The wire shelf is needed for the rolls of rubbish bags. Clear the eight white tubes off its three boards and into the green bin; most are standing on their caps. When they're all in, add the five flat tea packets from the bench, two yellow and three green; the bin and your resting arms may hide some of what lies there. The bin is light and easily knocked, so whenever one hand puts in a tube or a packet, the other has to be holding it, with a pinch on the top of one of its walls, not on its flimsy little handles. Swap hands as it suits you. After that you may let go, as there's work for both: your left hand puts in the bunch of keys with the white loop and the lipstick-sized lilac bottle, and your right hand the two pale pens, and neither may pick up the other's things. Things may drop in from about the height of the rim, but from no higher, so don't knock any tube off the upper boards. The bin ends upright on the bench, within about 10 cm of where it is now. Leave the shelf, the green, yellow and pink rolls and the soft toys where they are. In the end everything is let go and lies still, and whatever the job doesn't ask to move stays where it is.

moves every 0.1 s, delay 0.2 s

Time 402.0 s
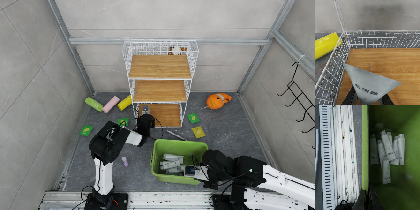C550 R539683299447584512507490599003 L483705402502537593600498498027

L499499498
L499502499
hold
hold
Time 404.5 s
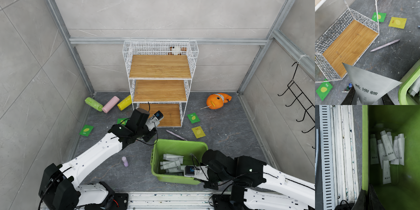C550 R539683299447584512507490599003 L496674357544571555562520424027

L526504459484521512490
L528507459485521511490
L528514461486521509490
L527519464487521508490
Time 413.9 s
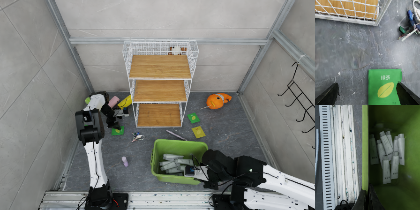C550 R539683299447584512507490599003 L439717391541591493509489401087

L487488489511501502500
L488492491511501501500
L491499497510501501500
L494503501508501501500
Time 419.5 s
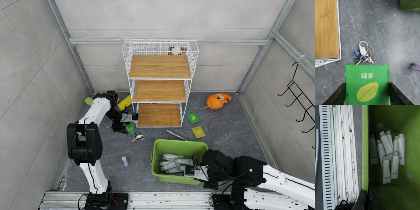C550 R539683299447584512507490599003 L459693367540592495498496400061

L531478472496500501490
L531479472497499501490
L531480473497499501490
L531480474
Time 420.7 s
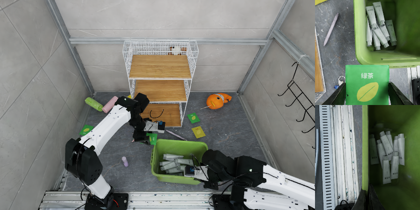C550 R539683299447584512507490599003 L492677342538592488489491401061

L536496487507496501490
L536501487507496500490
L536506487508497499490
L524505495507496499490
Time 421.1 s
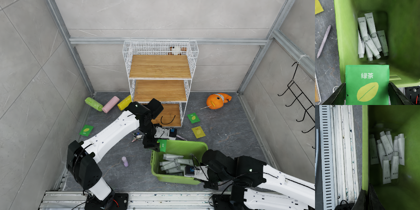C550 R539683299447584512507490599003 L503676333537592487487492401061

L520509497507497498490
L518511498508498497490
L517514496508499497490
L513511496507500498490
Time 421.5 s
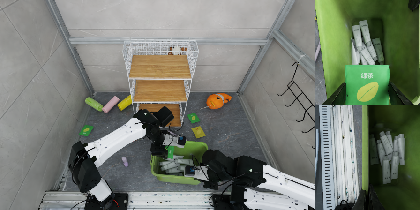C550 R539683299447584512507490599003 L510679327536592488486493401061

L507507500506499498490
L503505502506498499490
L501505502505498499490
L501504501505499499490
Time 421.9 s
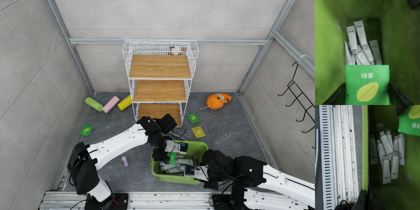C550 R539683299447584512507490599003 L512684323536593488484493402061

L502504502505499499490
L502504501505499499490
L502504501505499500490
L502502502505499500490
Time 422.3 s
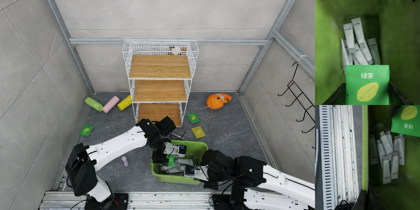C550 R539683299447584512507490599003 L511687321535593487484493402061

L503500504505499499490
L503499506505499499490
L503499506505499499528
L503498506505499499528
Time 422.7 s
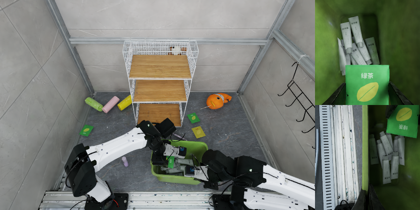C550 R539683299447584512507490599003 L511688320535593487483492402061

L503498506505499499524
L503498505505499499500
L502499503503499499500
L501500502
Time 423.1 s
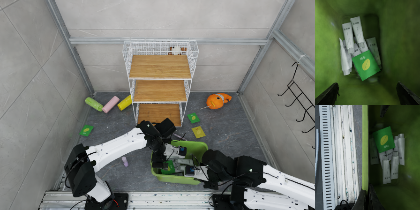C550 R539683299447584512507490599003 L511687321535593489483495402087

hold
hold
hold
hold
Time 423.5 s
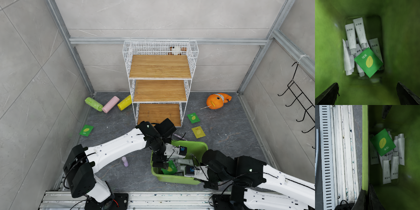C550 R539683299447584512507490599003 L512687321536593492484497401087

hold
L489491501500496502500
L479482502500492504500
L470473505500488504500
L466467508500486504500
L464469513501486503500
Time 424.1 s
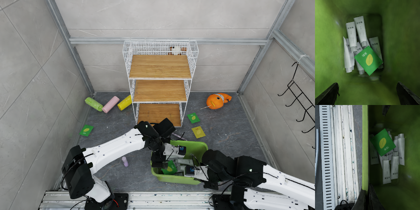C550 R539683299447584512507490599003 L509685321535593493487497401087

L464475513501486503500
L461485515500486503500
L460491516500487503500
L460497518500487503500
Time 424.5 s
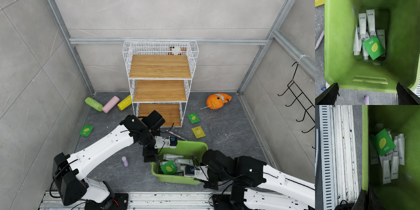C550 R539683299447584512507490599003 L499677326535594500502500400087

L460502517499488503500
L459509515498490503500
L459512514498491504500
L460513513498492503500
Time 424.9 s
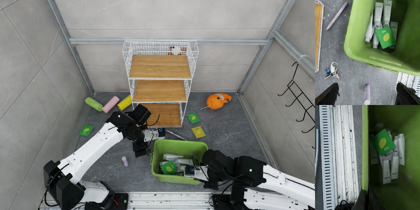C550 R539683299447584512507490599003 L488675332534594507518500402087

L462512513499492503500
L462513514499492502500
L463512516499492502500
L463512518500492502500
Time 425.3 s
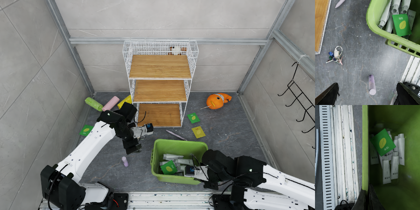C550 R539683299447584512507490599003 L473679338529595509534499406087

L464512518500492502500
L463514518499492502500
L463515519498492502500
L462516520497492502500
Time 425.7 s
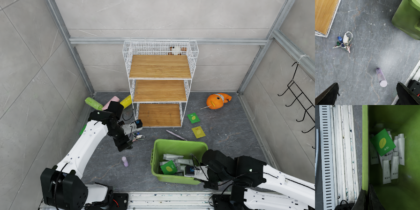C550 R539683299447584512507490599003 L460682343526596513546500411087

L462516519497492502500
L462515519497491502500
L462514520498491502500
L462513521498491502500
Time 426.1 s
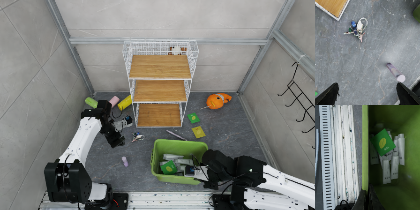C550 R539683299447584512507490599003 L448687349523596514558498419087

L461511522499491503500
L461509524500491503500
L460509524500491503500
L460510523499490502500
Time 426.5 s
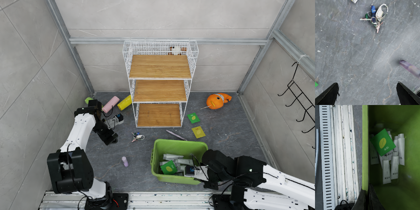C550 R539683299447584512507490599003 L437691353520597514567497426087

L459511522498490502500
L459511522498490502500
L459511522498489502500
L460512521498489502500
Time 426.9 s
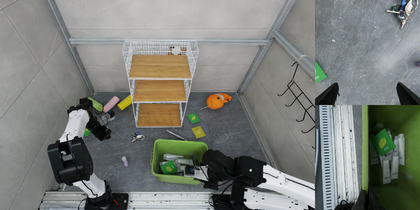C550 R539683299447584512507490599003 L425694360516597516576498435087

L460513520497488501500
L460514519497488501500
L459514519497487501500
L459515519496487501500
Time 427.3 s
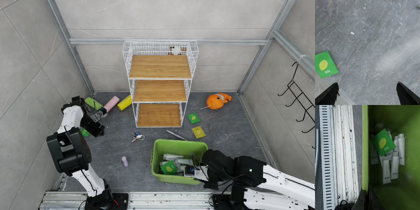C550 R539683299447584512507490599003 L411698366512598516584498446087

L458515519496486501500
L470512513496490500500
L473513509496490500500
L475512508496491499500
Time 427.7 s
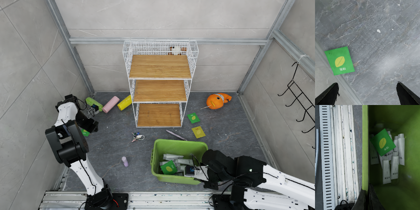C550 R539683299447584512507490599003 L400701373509598516590499456087

L474512509496491499500
L481511504495493499500
L485511501495495499500
L488510501495496498500
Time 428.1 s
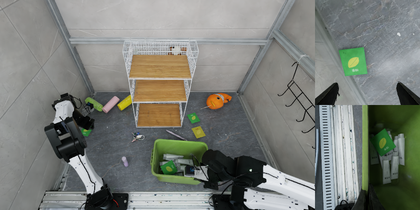C550 R539683299447584512507490599003 L391704378506598516594500465087

L487510502496496498500
L487511500496495498500
L489511498495496498500
L490510499496496498500
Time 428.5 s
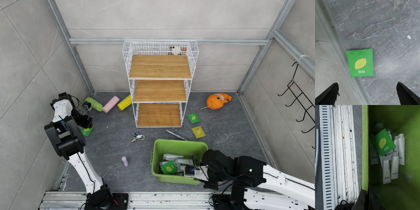C550 R539683299447584512507490599003 L388705380505599516595500469087

L490510500496497499500
L490510499496497498500
L491510499496497498500
L494509497496498498500
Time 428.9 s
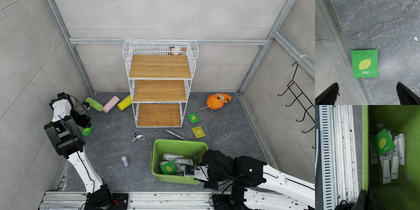C550 R539683299447584512507490599003 L385706381504599516596501471087

L497509496496498498500
L498508495496499498500
L498508496496499498500
L498508496496499498500
